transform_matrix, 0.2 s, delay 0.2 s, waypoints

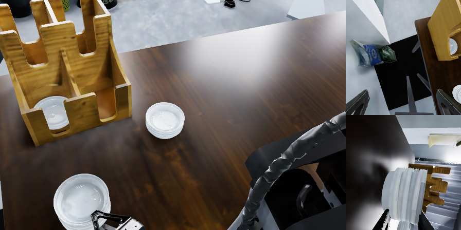R 117 38 48, 79 54 -27, 22 17 96, 39. L 278 361 313, 49 3 -87, 1 -100 -3, 93. Camera -83 7 554, 63 -21 -75, -21 -97 10
right matrix: -0.568 0.215 0.795 0.117 0.823 0.167 0.543 0.038 -0.016 0.962 -0.272 0.048; gripper: 0.039
left matrix: 0.874 0.006 0.486 0.278 -0.009 -1.000 0.028 0.361 0.486 -0.029 -0.873 0.313; gripper: 0.093

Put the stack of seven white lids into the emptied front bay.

right matrix: -0.570 0.217 0.793 0.117 0.822 0.168 0.545 0.038 -0.014 0.962 -0.274 0.068; gripper: 0.035
